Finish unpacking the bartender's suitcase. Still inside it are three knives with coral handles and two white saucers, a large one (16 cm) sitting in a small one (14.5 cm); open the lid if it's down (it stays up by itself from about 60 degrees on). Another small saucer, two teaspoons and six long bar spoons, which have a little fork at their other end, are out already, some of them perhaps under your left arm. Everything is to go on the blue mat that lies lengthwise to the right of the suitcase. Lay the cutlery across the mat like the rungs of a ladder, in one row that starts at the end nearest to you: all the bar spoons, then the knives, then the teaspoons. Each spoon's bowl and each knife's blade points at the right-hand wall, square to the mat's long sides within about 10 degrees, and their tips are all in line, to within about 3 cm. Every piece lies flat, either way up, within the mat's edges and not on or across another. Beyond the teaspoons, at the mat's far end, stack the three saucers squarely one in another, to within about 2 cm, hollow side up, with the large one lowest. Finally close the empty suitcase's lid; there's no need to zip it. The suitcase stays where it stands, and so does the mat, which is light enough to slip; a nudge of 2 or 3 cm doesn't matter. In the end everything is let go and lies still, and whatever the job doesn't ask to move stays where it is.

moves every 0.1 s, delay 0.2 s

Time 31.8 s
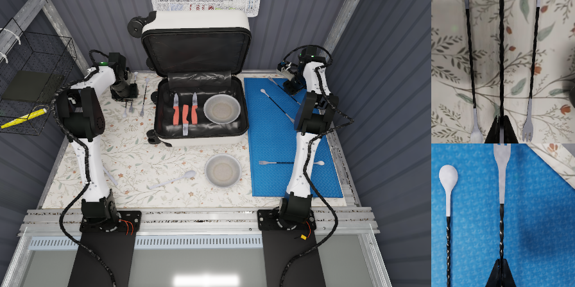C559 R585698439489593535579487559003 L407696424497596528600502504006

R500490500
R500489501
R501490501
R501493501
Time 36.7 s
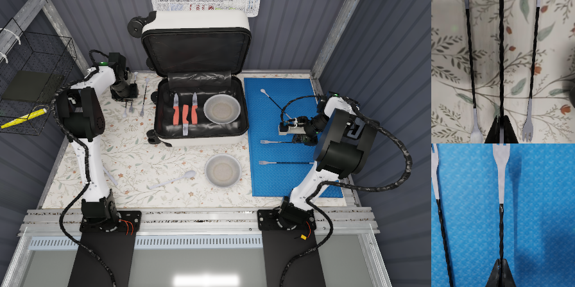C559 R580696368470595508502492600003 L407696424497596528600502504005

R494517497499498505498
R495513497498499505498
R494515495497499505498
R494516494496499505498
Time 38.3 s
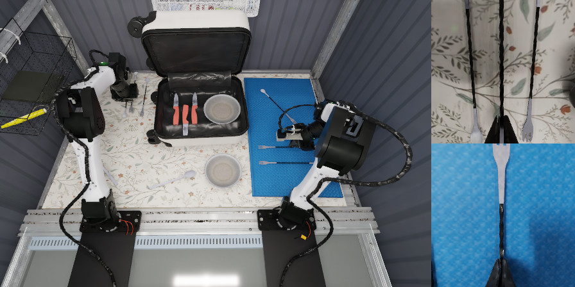C559 R579704368466594509498490600003 L407696424497596528600502504005

R499501496
R500501497
R500501498
hold
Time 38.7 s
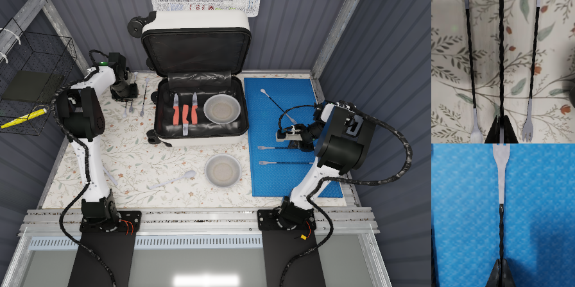C559 R578705367465593507499492600003 L407696424497596528600502504005

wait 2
R501500500500499499519
R501500500500499499519
R501500500500500499514
hold
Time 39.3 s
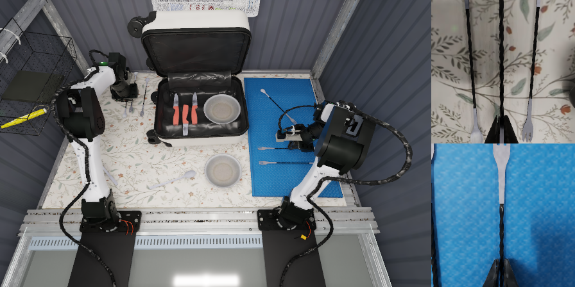C559 R578705367465593506498493600014 L407696424497596528600502504005

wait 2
R501493501
R501487501
R501480501
R501472503
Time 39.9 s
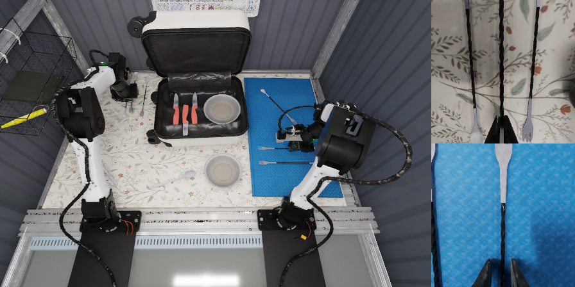C559 R578705366465593505498493600021 L407696424497596528600502504005

R502468516501505498500
R501467525500510497500
R501471537498516496500
R497477541495520497500
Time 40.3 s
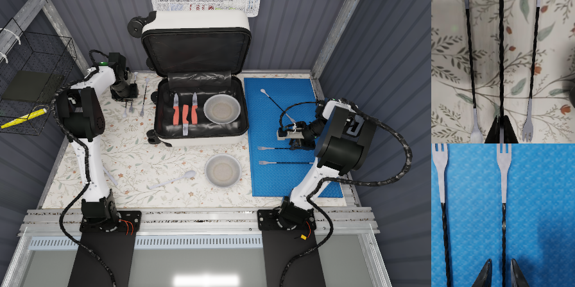C559 R579700367465594505500495600021 L407696424497596528600502504005

R497488529494517499500
R497491530494519499500
R498490533494521498500
R498489535496519498500
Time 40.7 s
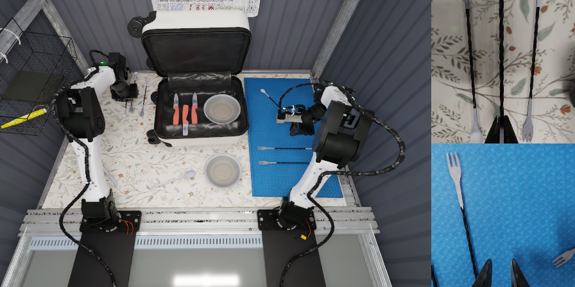C559 R579694379469595507514498599021 L407696424497596528600502504005

R497490539497520497500
R497491539497522497500
R497491537498520497500
R497492540498522497500
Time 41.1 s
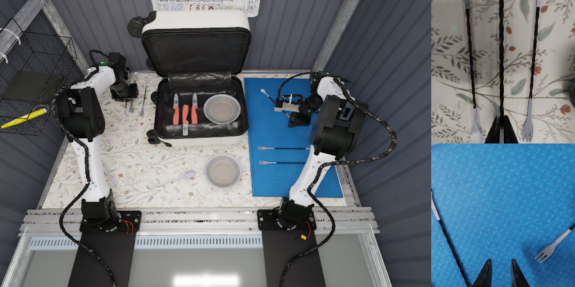C559 R578692389473596507531502595021 L407696424497596528600502504005

R497492541498523497500
R497493537499520497500
R496494538499522497500
R495494538499524497500
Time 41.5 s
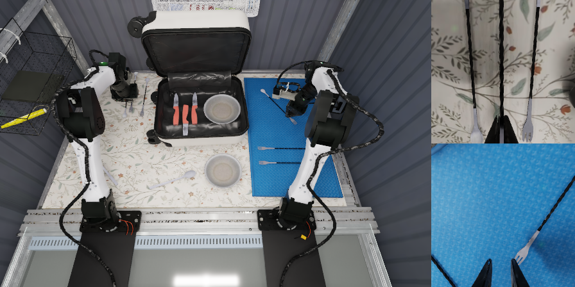C559 R578691402478597509549503587021 L407696424497596528600502504005

R497494534501520497500
R496496532501520497500
R496497528501519497500
R497496530502518497500
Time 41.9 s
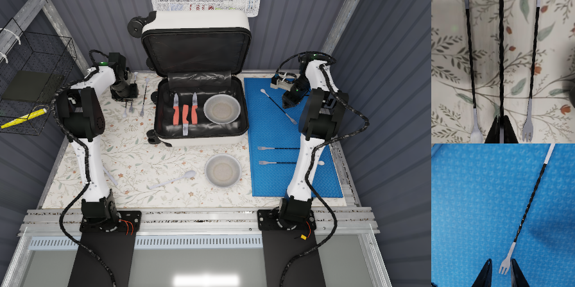C559 R577692412483598510564503576021 L407696424497596528600502504005

R496498526503517498500
R496499522503515498500
R497499520503513498500
R497498520504511498500
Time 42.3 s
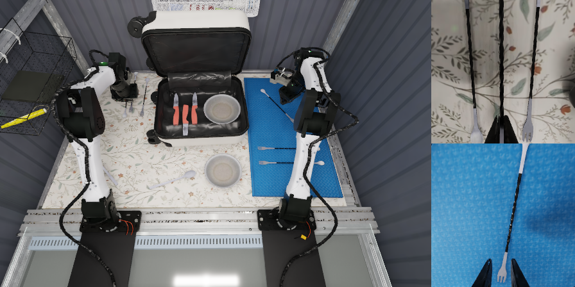C559 R576693419487599511576502565021 L407696424497596528600502504005

R497496516504507499500
R497498512504505499500
R498499511504503499500
R497501511504502499500
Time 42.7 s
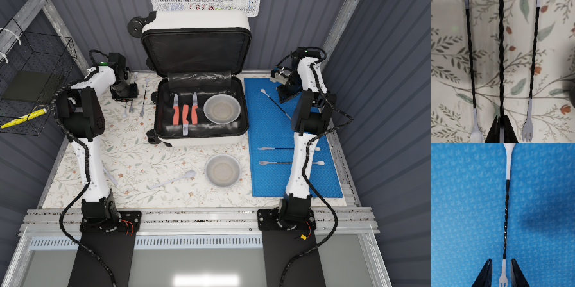C559 R576694422490599511582502558021 L407696424497596528600502504005

R497504511505501500500
R497504511505500500500
R497502511505500500500
R497495514506500500500
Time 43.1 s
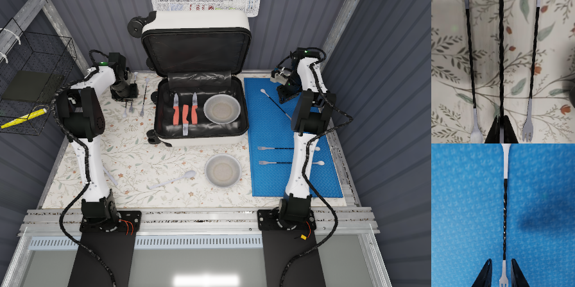C559 R576696421491599510583502556021 L407696424497596528600502504005

R497494514507500500500
R497493514506500500500
R497494514506500500500
R497494512505500500500
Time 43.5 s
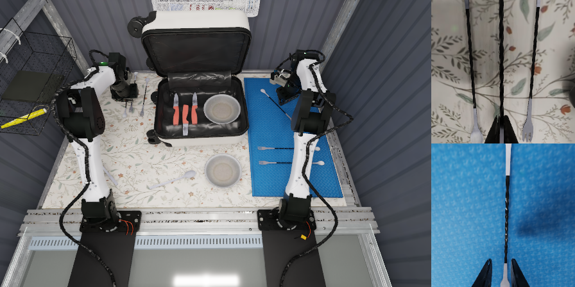C559 R576697421490599510583502556021 L407696424497596528600502504005

R497495510504500500500
R498498506
R499500503
hold
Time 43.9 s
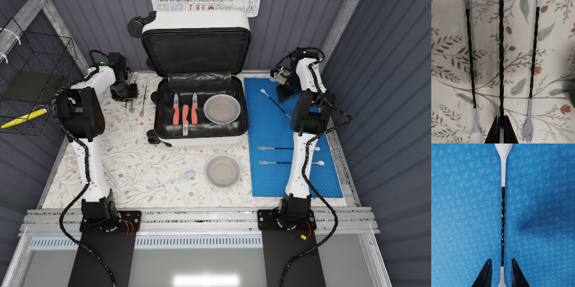C559 R575695424491599514583499556021 L407696424497596528600502504005

hold
hold
hold
hold
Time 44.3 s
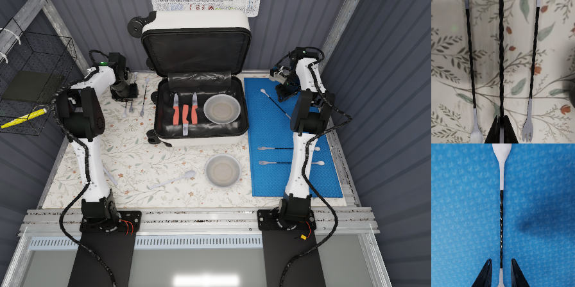C559 R575696425491598515583499556021 L407696424497596528600502504005

hold
R499511501500500500508
R499523502500500500508
R499529501500500500505
R498529501
R499520503
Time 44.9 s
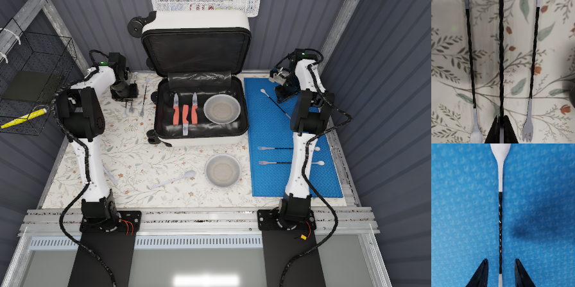C559 R575699425491598515583499556028 L407696424497596528600502504005

R499513505
R499508502
R499507500
R498506498
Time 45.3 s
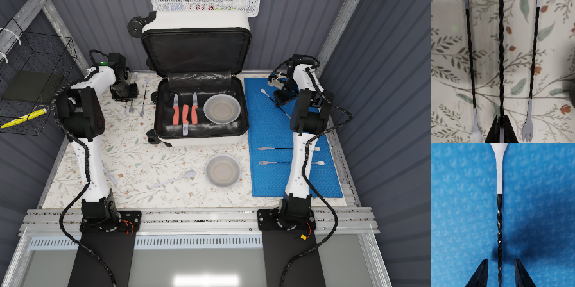C559 R575704426491598516583498556029 L407696424497596528600502504005

R498506497
R498506496
R498506496
R499504497498500500471
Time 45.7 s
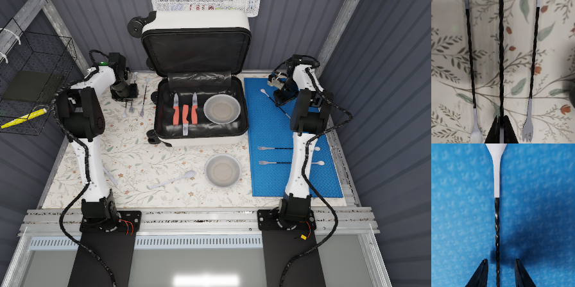C559 R575705426491598517583498556029 L407696424497596528600502504005

R499502498499500500471
R502502498499500499489
R504502499
R504502499
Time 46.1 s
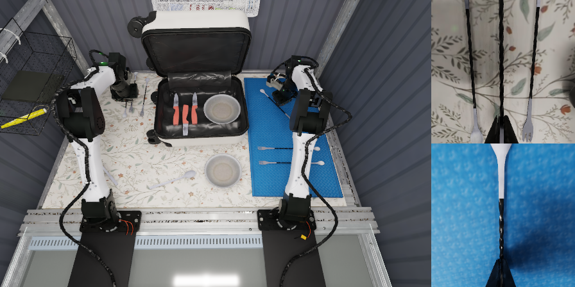C559 R574705426490598516583499556003 L407696424497596528600502504005

R504502499
R503495499
R503488498
R503475498
R502462498
R501465500
R500475498
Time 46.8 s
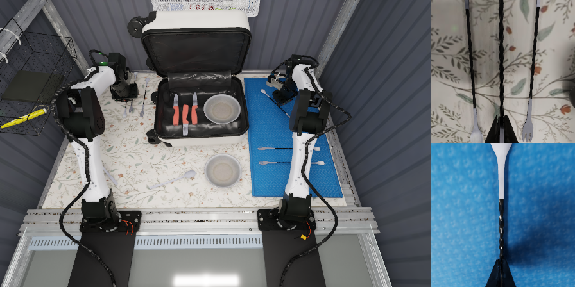C559 R574703425491599515583499556003 L407696424497596528600502504005

R500489494
R500494494
R500493497
R500493499
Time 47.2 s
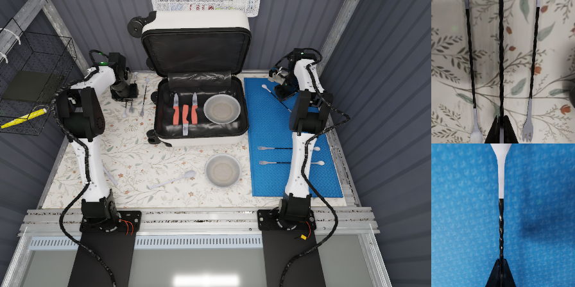C559 R575698426492598515583498556003 L407696424497596528600502504005

R499493500
R499493501
R499494502
R500495502
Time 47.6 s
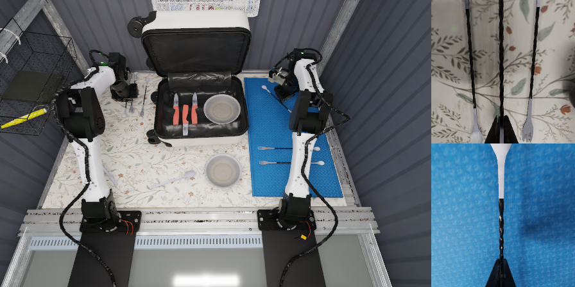C559 R575697425491599514583499556003 L407696424497596528600502504005

R500495502
R499496501
R499497500
R499498500
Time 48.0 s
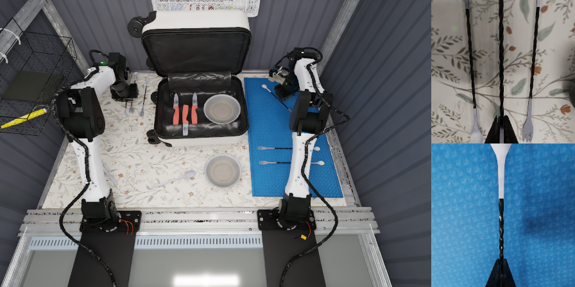C559 R575697425492599515583499556003 L407696424497596528600502504005

R499498500
R499498500
R499498500
R499498500
R499498500
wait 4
R501497497500506500498
R501496494499511500498
R502494490499517500498
R504492489499521499498
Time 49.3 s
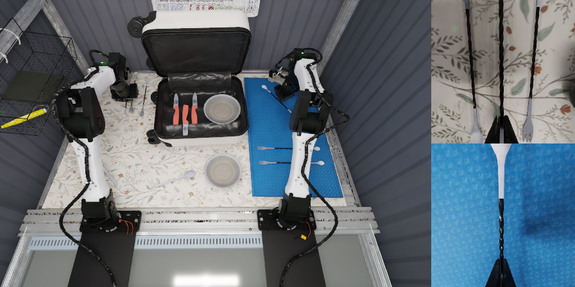C559 R574697424491599513584500555003 L407696424497596528600502504005

R505492486499525498498
R507492486500527497498
R508493484500529496498
R508493484500529496498
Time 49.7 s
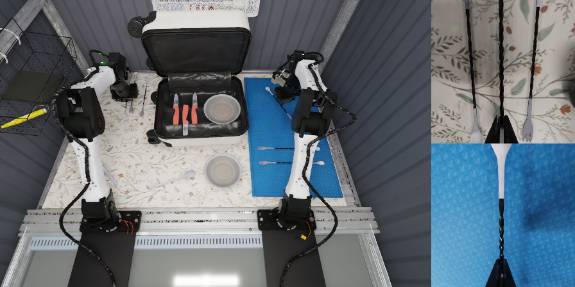C559 R574696418492599511593504538003 L407696424497596528600502504005

R508494484500530496498
R508495482500530496498
R507495480500531495498
R508495479500531495498
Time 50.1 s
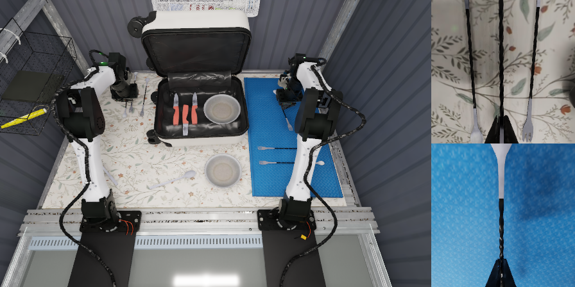C559 R575694411496599510599503511003 L407696424497596528600502504005

R508495480501531495498
R507496479501530495498
R507497478501530496498
R507498477500530496498
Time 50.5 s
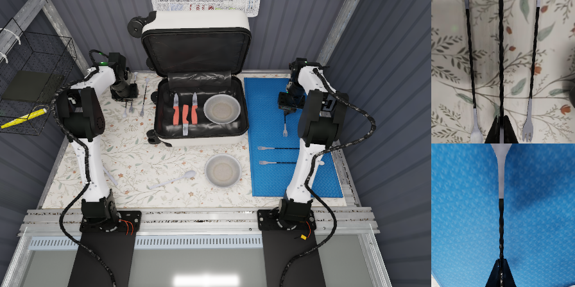C559 R577693402500600508598501482003 L407696424497596528600502504005

R507498477501530495498
R508499476501530495498
R509499475501531495498
R509499475501531495498
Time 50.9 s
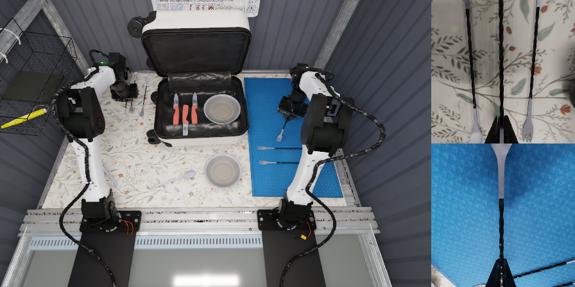C559 R577692393503600506590500455003 L407696424497596528600502504005

R509500475501531495498
R509501473501531494498
R510502473501531494498
R510503473501531494498
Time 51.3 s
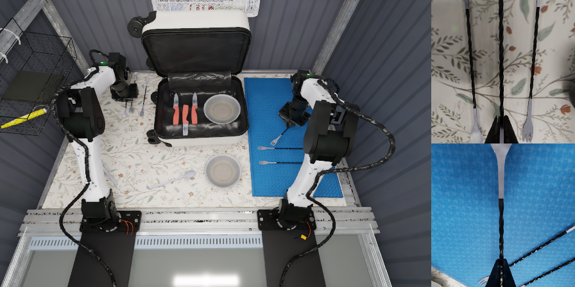C559 R577692384506600504573499432003 L407696424497596528600502504005

R510503473502531494498
R510504473502531493498
R510505474502530493498
R510506475502530493498
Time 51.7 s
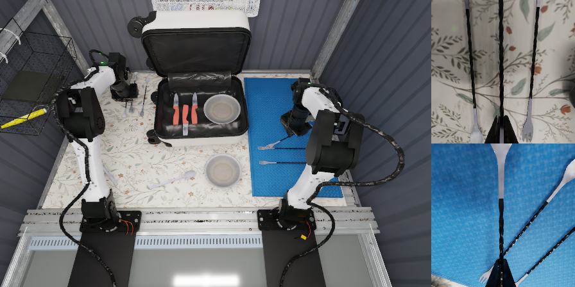C559 R578692374508600503551498414003 L407696424497596528600502504005

R510509477502529493498
R510511477501528493498
R510514481501526493498
R510516484501523493498
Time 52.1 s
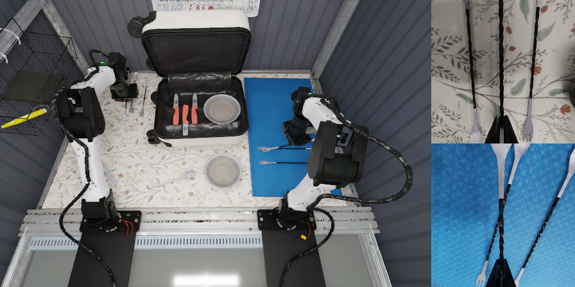C559 R578693364511599502526499403003 L407696424497596528600502504005

R509518492501516494498
R509518498500510494498
R509516502500506494498
R509515502499503494498
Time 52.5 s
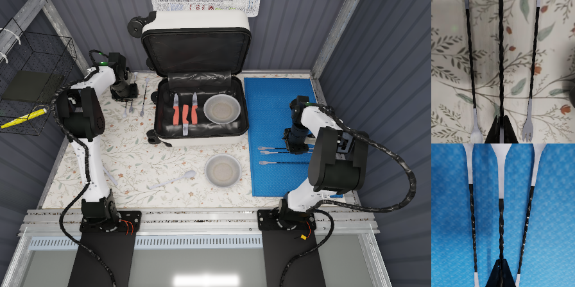C559 R579698359513599500506499400003 L407696424497596528600502504005

R509514500498502495498
R509514499497502495498
R509516499496501495498
R508517498496501495498
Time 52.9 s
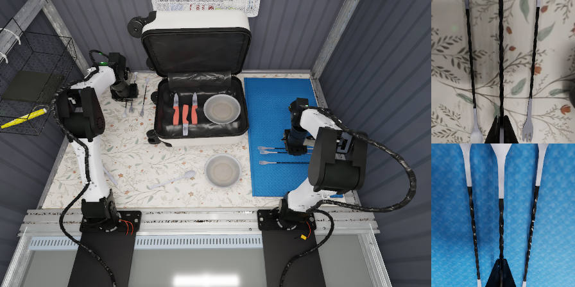C559 R579700360513599503503502400003 L407696424497596528600502504005

R508518497496501495498
R508515497496501495498
R508512498496501495498
R508509498496501495498
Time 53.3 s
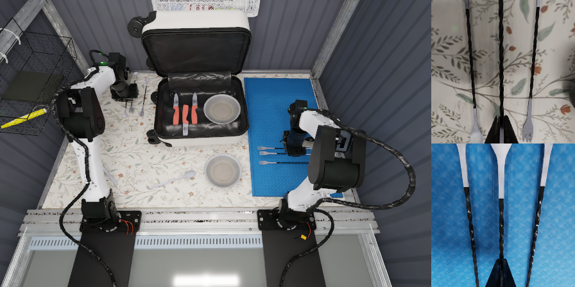C559 R579702360513599503503503400003 L407696424497596528600502504005

R508508497495501495498
R508508496495500495498
R508508496495500495498
R507506497496500496498
